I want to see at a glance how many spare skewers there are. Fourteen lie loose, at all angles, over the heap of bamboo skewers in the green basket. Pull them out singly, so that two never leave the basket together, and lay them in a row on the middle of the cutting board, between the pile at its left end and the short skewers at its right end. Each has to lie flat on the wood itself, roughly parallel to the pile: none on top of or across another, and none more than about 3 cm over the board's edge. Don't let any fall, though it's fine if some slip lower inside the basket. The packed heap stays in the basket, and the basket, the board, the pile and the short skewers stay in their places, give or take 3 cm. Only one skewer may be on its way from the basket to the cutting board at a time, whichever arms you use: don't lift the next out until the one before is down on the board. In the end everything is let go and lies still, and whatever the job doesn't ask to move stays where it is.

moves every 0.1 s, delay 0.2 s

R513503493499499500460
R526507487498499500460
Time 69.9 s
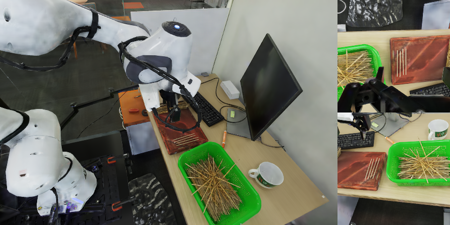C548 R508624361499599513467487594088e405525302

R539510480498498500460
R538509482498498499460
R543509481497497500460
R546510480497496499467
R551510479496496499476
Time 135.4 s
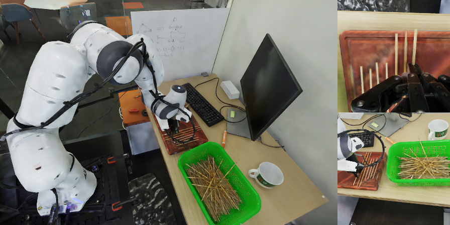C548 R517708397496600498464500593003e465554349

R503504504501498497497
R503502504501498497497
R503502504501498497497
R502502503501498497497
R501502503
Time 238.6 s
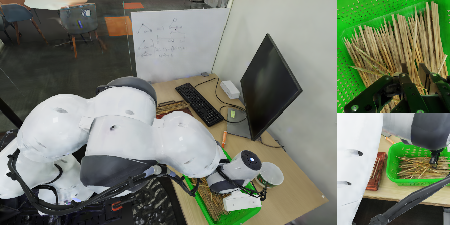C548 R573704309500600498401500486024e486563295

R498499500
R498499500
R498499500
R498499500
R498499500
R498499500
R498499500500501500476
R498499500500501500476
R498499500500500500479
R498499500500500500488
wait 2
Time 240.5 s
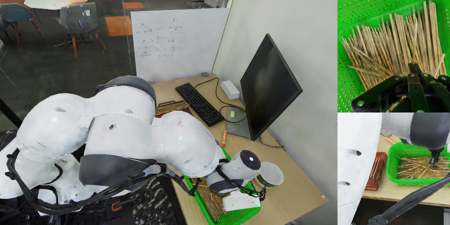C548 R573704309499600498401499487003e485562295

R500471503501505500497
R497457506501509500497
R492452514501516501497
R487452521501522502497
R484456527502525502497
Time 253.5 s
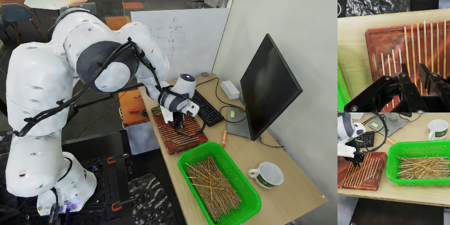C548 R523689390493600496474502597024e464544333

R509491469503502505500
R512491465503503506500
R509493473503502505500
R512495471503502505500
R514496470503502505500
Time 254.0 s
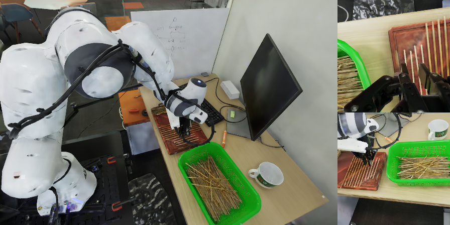C548 R528686379489599496479502598024e465542328

R518496465503502505500
R515497474504501504500
R517499473504502504500
R517501472504502505500
R520502467504503505500
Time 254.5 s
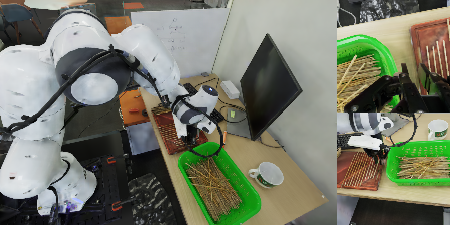C548 R534684364485599495484502599024e466541323

R517503476504502504500
R519506475504502505500
R520509474504502505500
R524511470505503506500
R520512478505502505500
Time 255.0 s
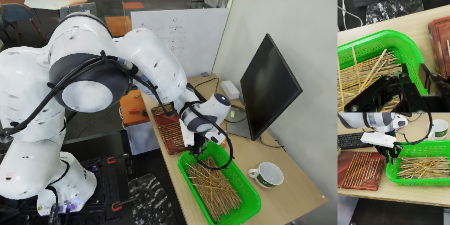C548 R540682353482598495488503599024e467542319

R522513476505502505500
R523513475505502505500
R526513470505503505500
R522512478505502504500
R523514476505502504500
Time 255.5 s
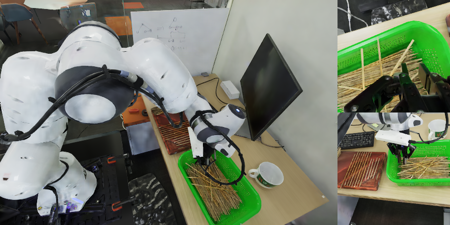C548 R546683339477597495493504600024e471545316

R523514475505502504500
R524515473505503504500
R521514478505502504500
R518518482506501503500
R515520487506501503500
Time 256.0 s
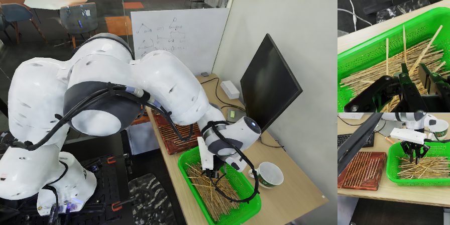C548 R552684328474596495498504600024e475548313

R513521490506500503500
R512521492506500502500
R511519494506500502500
R510517496506500501500
R509516497506499501500
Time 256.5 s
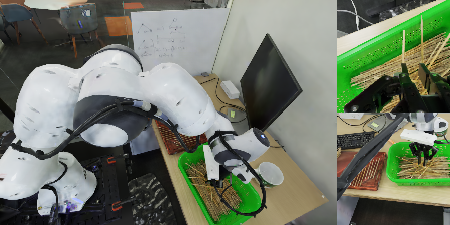C548 R556688320471596496501505600024e479553310

R509515497506499501500
R508515497506499501500
R508514498506500501500
R507513500506499501500
R506512502506499501500
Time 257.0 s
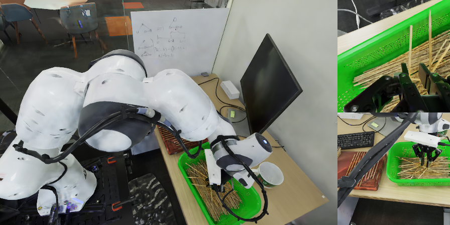C548 R558690317470595496501505600024e481555310

R506511503506499501500
R505510504505499501500
R505510504505499501500
R505509504505499501500
R505509503505499501500
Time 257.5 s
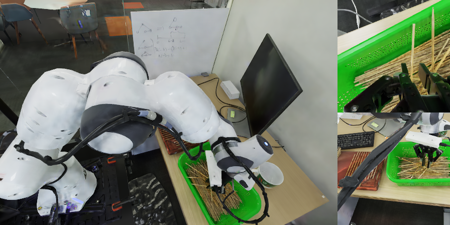C548 R558691316470595496501504600024e482556309

R504507501504499500500
R502504501
hold
R500498503
R500497503
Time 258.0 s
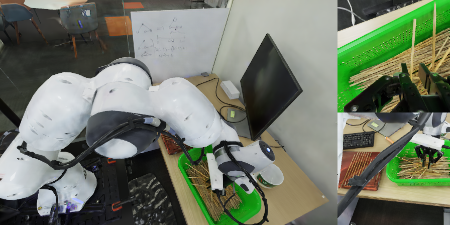C548 R559694316469595500501500600024e484558308

R500498502
R499498500
R499498499
R499498498
R499498499
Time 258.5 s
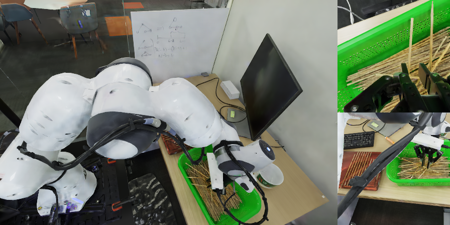C548 R560694317469595501500499600024e484558308

R499498499
R499498500
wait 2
R498500500
R498500500
R497501500
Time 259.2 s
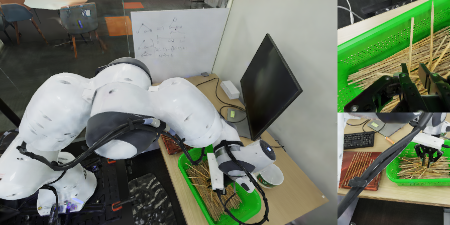C548 R560693317470595501500499600024e484558308

R498501500
hold
hold
hold
hold
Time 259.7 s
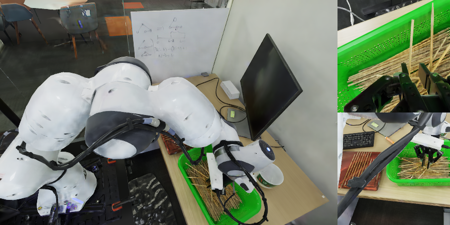C548 R559693317469595501500499600024e484558308

hold
R499505500
R497509500
R496512500
R497512500
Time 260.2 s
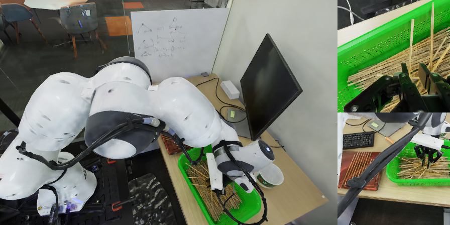C548 R559694317470595501500499600024e484558308

R498513500
R499513499
R500514499
R500515499
R501515499
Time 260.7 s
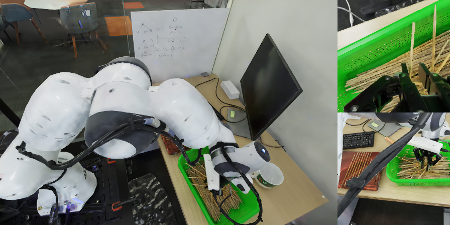C548 R557696317470595501500499600024e484558308

R502513499
R503510499
R504509499
R504508499
R504507499
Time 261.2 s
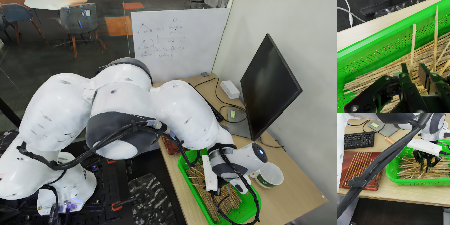C548 R556698317470595501500499600024e484558308

R504505499
R505503499
R505501499
R503500499
hold
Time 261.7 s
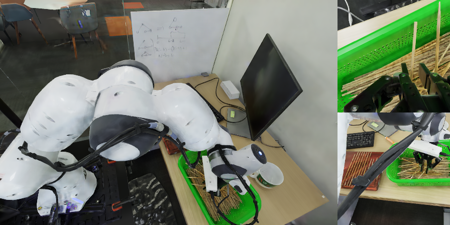C548 R557700317470595501500499600024e485559308

hold
R499499499
R498499499
R498499500
R498499500
R498499500
R498499500
R498499499
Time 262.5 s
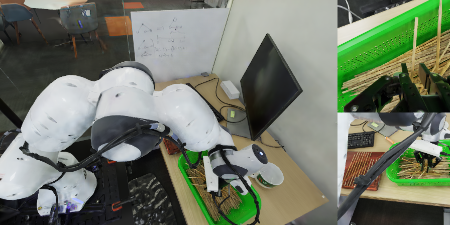C548 R558700317470595501501499600024e485560308

R498499499
R499499499
hold
hold
hold
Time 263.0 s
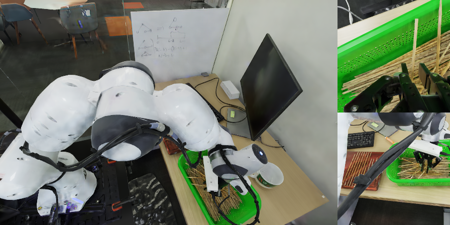C548 R557700317470595501500499600024e485560308

hold
R500499500499501500476
R500499500499501500476
R500499500500500500479
R500499500500500500488
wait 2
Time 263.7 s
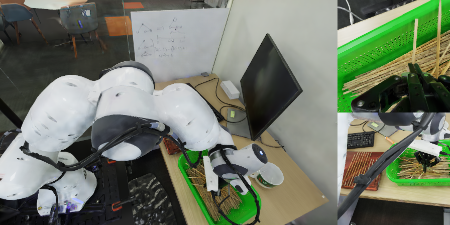C548 R557700317470595500501500600003e485560309

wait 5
R486494501
R472488501
R466485501
R471466504500499499497
R482448506501497496497
R493437518502493493497
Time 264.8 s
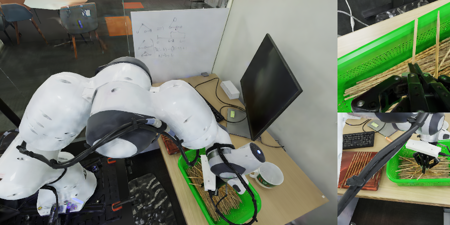C548 R553698317468595500501500600003e483557309

R497433529502490491497
R498435538503486490497
R498439542503485490497
R499442541503484490497
R500444539502483489497
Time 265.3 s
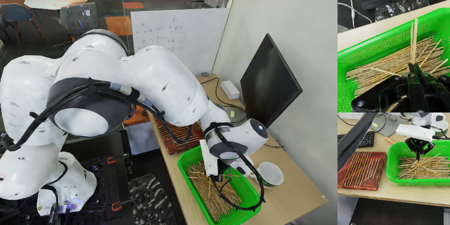C548 R555676326477597499493499600003e471545311

R502444537502483489497
R502445536502483489497
R503445536502483489497
R503445536502483490497
R500462524501487493497
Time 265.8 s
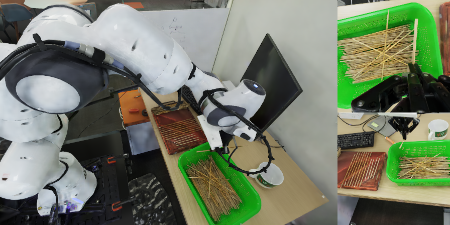C548 R558654342492600499475499597003e460536314

R498479512501491496497
R498494502500494498497
R498503497500496500497
R498505496500497500497
R498505497501497500497
